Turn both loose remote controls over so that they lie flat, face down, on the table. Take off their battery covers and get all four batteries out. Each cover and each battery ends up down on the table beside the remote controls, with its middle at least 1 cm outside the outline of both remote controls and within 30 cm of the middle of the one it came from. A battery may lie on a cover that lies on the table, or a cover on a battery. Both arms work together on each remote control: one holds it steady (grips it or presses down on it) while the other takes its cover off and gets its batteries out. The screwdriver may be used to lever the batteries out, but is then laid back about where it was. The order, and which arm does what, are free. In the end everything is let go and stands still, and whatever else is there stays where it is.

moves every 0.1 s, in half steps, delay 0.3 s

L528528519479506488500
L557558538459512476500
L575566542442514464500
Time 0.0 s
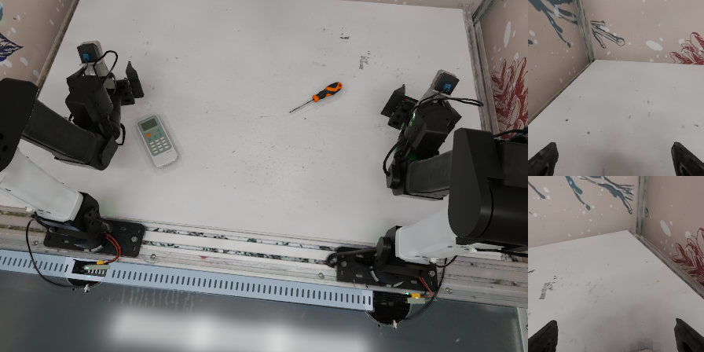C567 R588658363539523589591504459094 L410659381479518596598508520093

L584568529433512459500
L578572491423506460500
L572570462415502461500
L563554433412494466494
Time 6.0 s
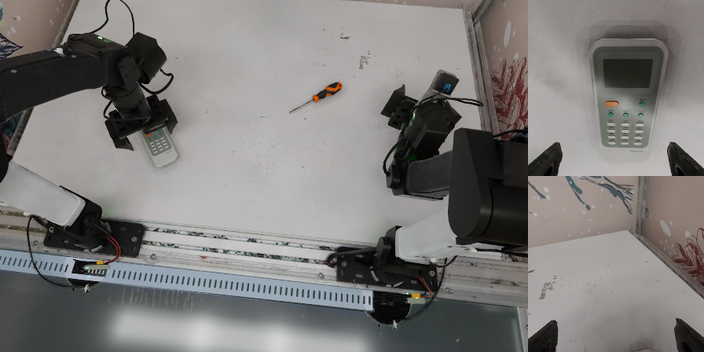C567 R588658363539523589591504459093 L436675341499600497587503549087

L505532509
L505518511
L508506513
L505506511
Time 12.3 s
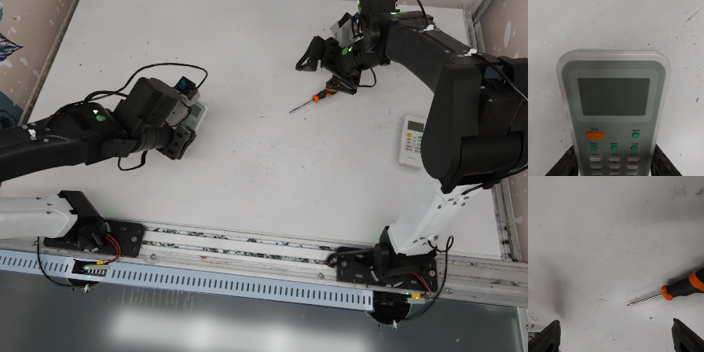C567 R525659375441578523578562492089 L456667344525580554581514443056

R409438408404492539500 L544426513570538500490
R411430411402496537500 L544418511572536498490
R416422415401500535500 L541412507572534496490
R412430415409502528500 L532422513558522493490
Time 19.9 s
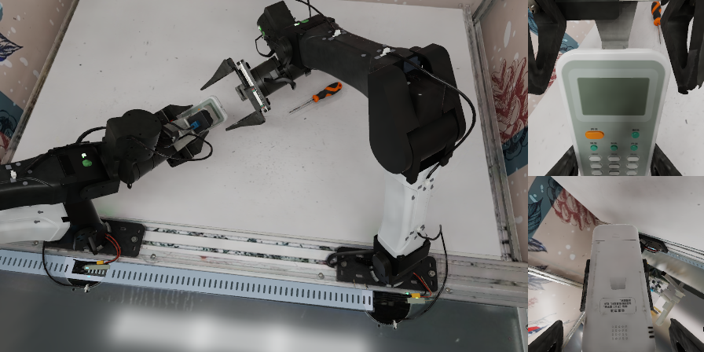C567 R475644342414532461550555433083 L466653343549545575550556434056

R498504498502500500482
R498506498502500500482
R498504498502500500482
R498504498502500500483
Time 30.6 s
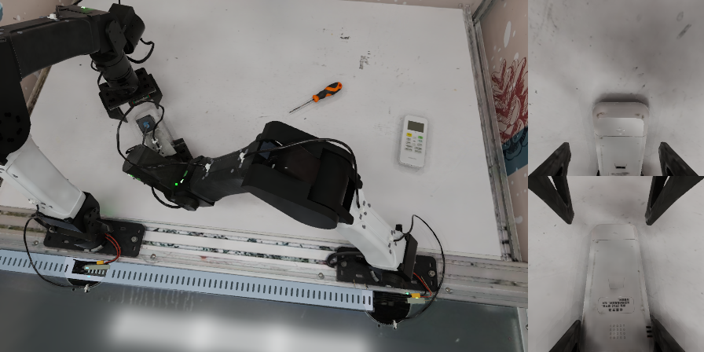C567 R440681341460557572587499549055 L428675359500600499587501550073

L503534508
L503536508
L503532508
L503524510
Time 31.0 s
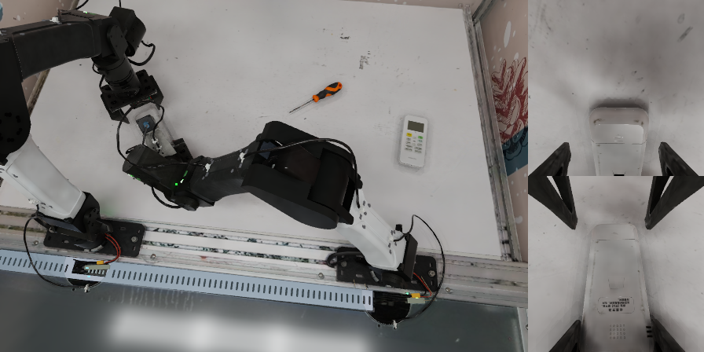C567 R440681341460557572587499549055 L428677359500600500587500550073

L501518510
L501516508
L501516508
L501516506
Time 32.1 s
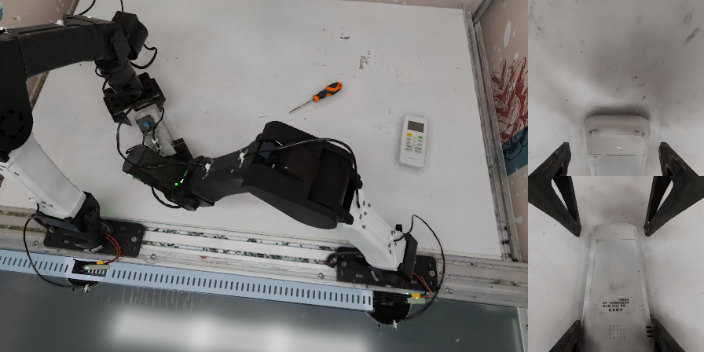C567 R440681341460557572587499549055 L428679359500600500586500550073

hold
hold
L500500500500498500495
L500500500500498500495
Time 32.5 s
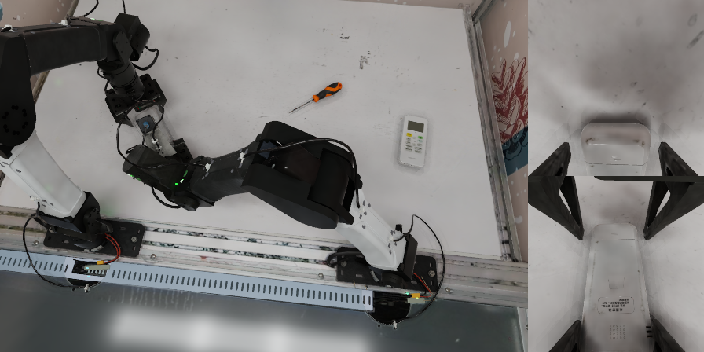C567 R440681341460557572587499549055 L429681360500600500586500550072

L500500500500498500490
L500500500500500500490
L500500500500500500490
L500500500500500500490
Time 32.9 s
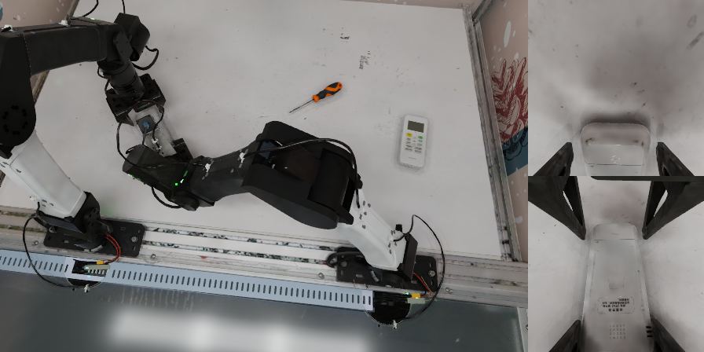C567 R440681341460557572587499549055 L429681360500600500586500551066

L500500500500500500490
L500500500500500500490
L500500500500500500495
L500500500500500500495
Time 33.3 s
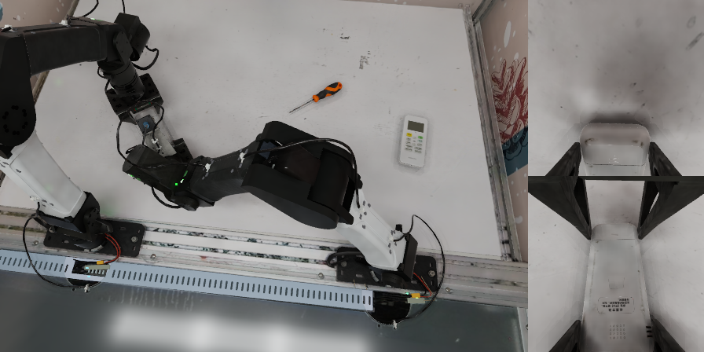C567 R440681341460557572587499549055 L429681360500600500586500551055

L483498526500500500495
L468498552500500500505
L470496552
L458496571
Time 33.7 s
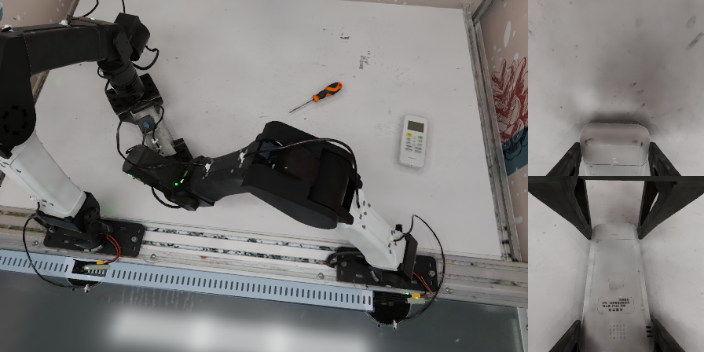C567 R440681341460557572587499549055 L429681360500600500586500551055

L447494586511502505500
L458494573508504503500
L466492558504506504500
L471490548502506502500
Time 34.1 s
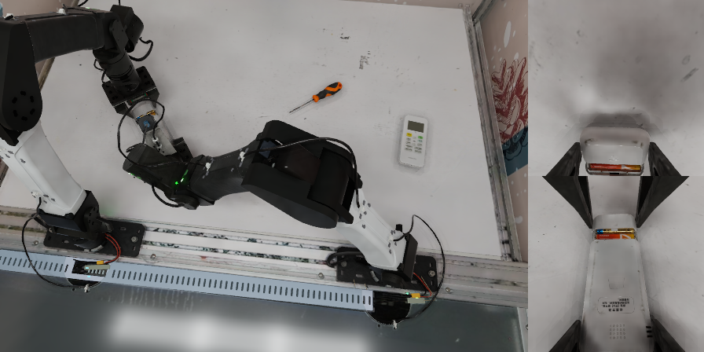C567 R440681341460557572587499549055 L426681364502600497585500552055

L473490545502506502500
L472492537
L477492527
L484492518
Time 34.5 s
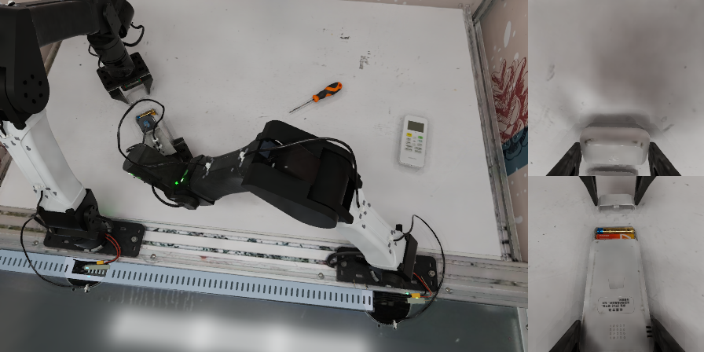C567 R440681341460557572587499549055 L421681375501600500585500552055

L485494514
L485498512
L484500516
L482502520
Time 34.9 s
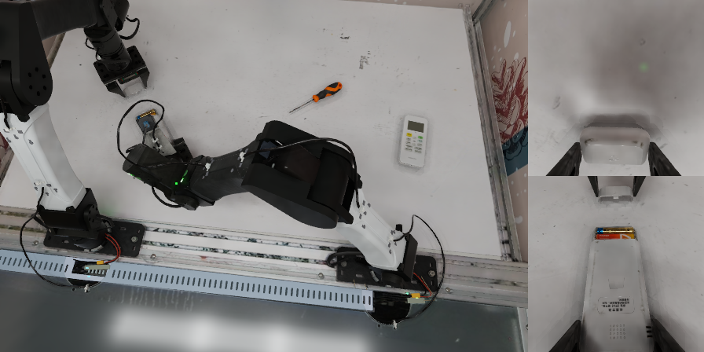C567 R440681341460557572587499549055 L418681380500600501585499552055

L482502522
L486498518
L487498513
L489498509
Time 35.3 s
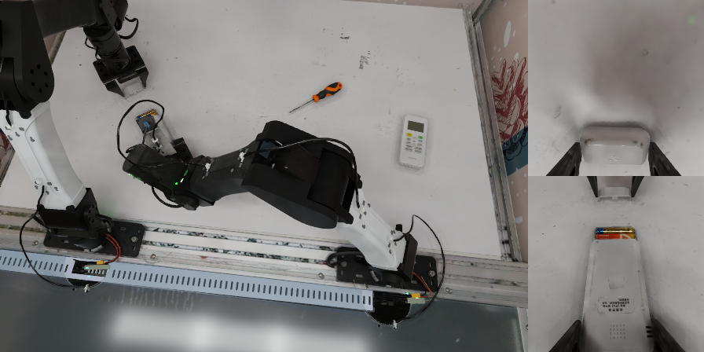C567 R440681341460557572587499549055 L417682381500600500586500552055

L491498509
L491498509
L491498509
L491498509
L491498509
L491498509
L493500505
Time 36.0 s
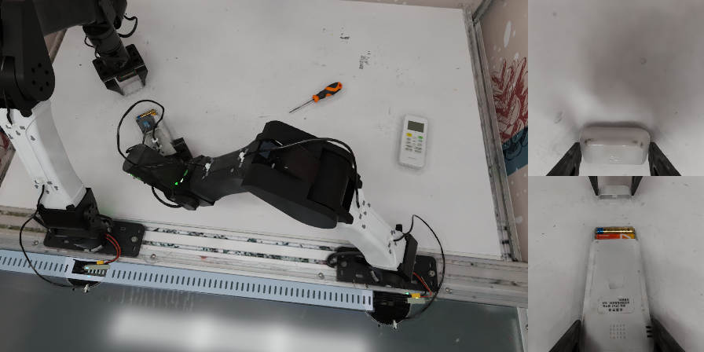C567 R440681341460557572587499549055 L416682382500600500586500551055

L496498502
hold
hold
L498498502500500500514
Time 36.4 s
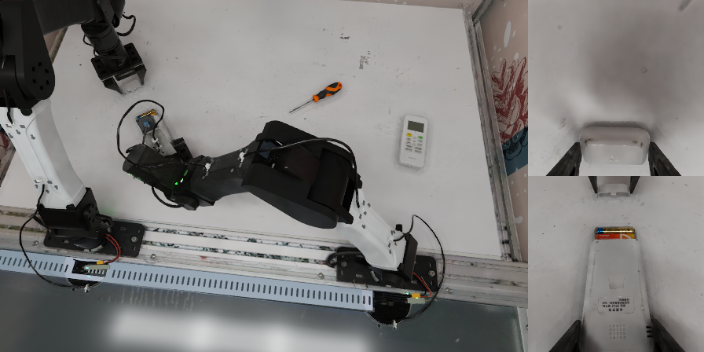C567 R440681341460557572587499549055 L415682383500600500586500551055

L500498502500500500513
L500498502500500500509
L500498500
L500496502
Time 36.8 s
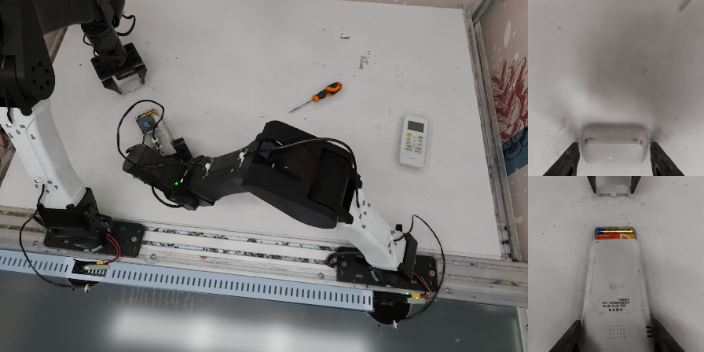C567 R440681341460557572587499549055 L415682383500600500586500551062

L500496502
L505460493
L510422485
L526422459502500500495
L541430437504500500495
L541450433504498500493
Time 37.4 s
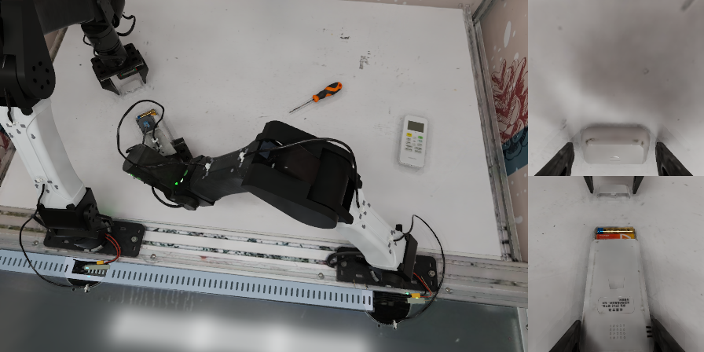C567 R440681341460557572587499549055 L415682383500600499586501551067

L544470429500498498490
L537480435500496498491
L533482440500496498495
L533478452
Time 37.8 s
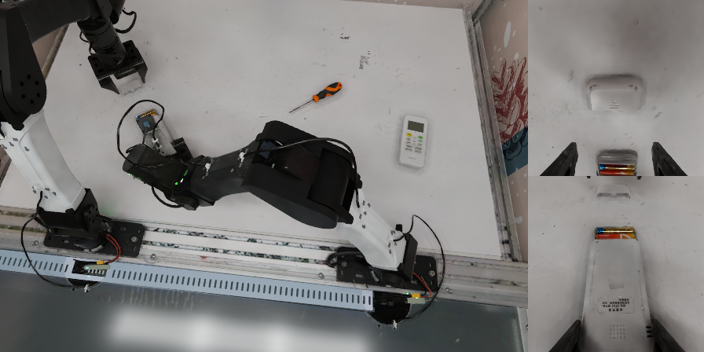C567 R440681341460557572587499549055 L419674376500600500587500549059

L525480469504496498500
L521488471504494498495
L517492472504494498495
L519494472
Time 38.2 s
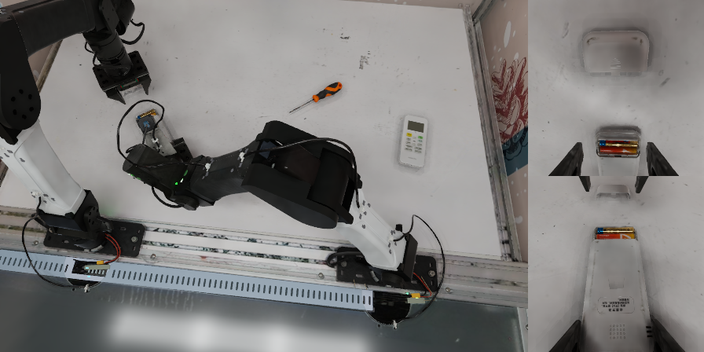C567 R440681341460557572587499549055 L424673368499600498587501549052

L520490478506496497500
L520490482506498497500
L518492480506498497500
L518492480506498497500
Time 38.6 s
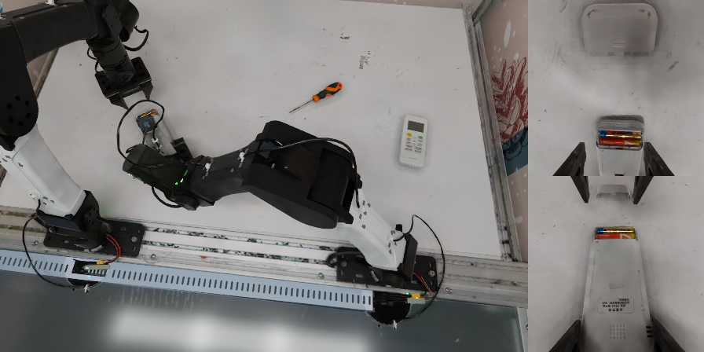C567 R440681341460557572587499549055 L425673365499600497587502550048

L514490482506496497500
L513488490506496497500
L509488493506496497500
L509488493
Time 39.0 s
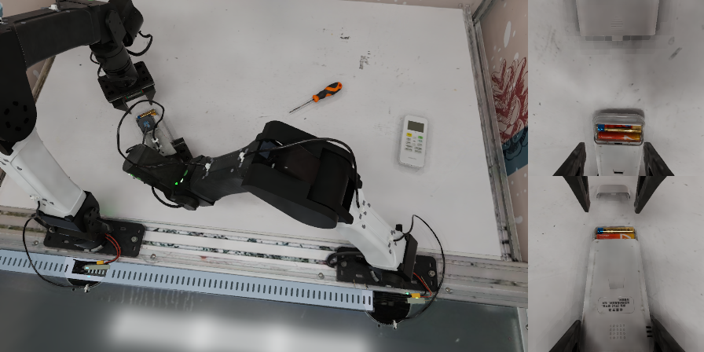C567 R440681341460557572587499549055 L427674362499600497587502550048

L509488493
L509488491
L507488491
L507488491
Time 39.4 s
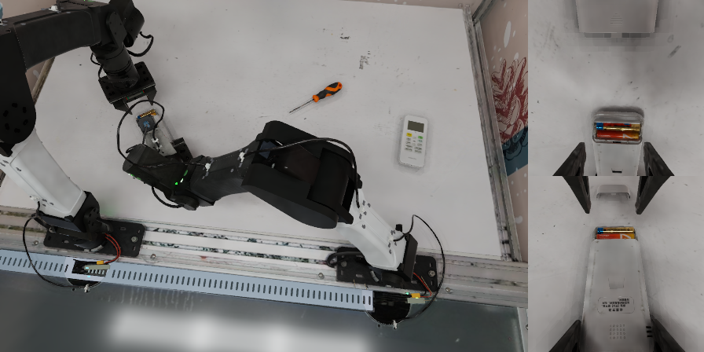C567 R440681341460557572587499549055 L427674362499600498586502550047

L507488493
L507488493
L507488493
L507488493
L507488493
L507490493
L506494495
L504500496
L504502498
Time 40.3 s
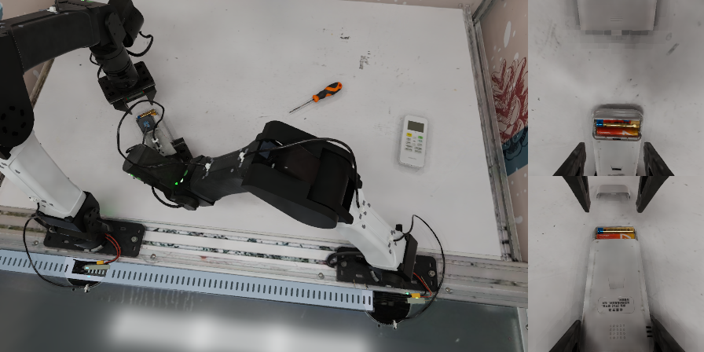C567 R440681341460557572587499549055 L427673362499600499586501551047

L504502498
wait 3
L502510500500502498500
L502516500502502496500
L502520502501502494500
L502520504503502494500
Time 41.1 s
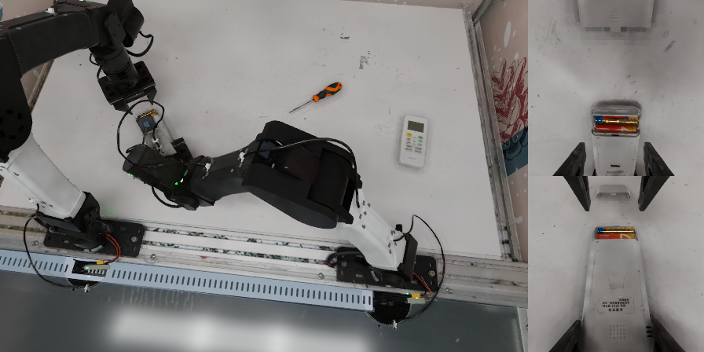C567 R440681341460557572587499549055 L428673362500600500586500551047

L503518508505502493500
L503518508503502494500
L501514510503502494500
L499508510504502496500
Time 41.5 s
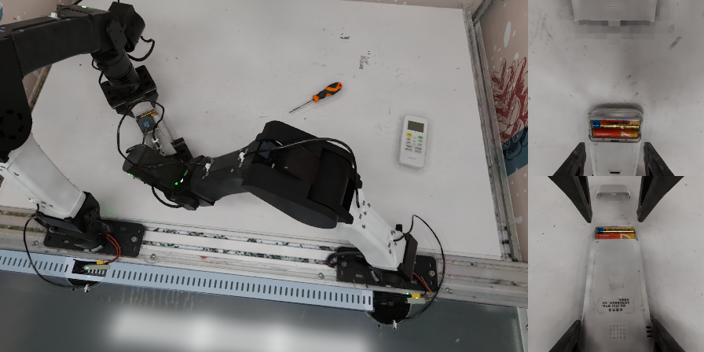C567 R440681341460557572587499549055 L428675361501600500586499551047

L497508506
L496506502
L496504502
L496504502
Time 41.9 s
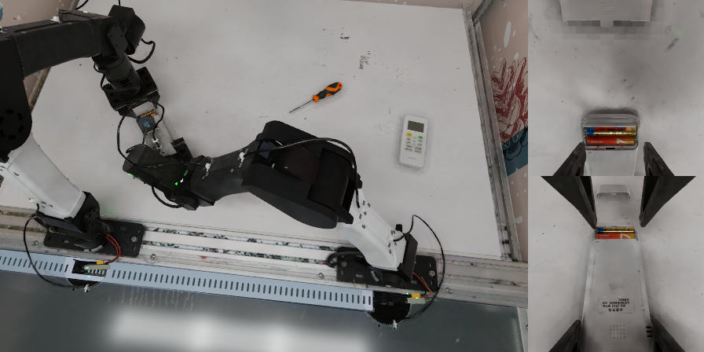C567 R440681341460557572587499549055 L429677362503600502586496551047

L496504502
L496504502
L496504500
L496504500
L496504500
L496504500
L496504500
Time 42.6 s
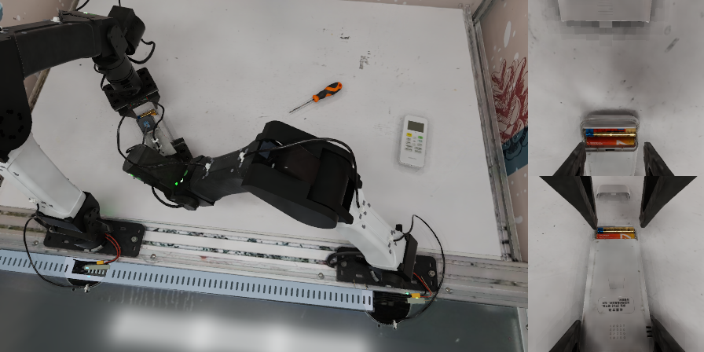C567 R440681341460557572587499549055 L429677362504600503586496551047

L496504500
L498504500
hold
hold
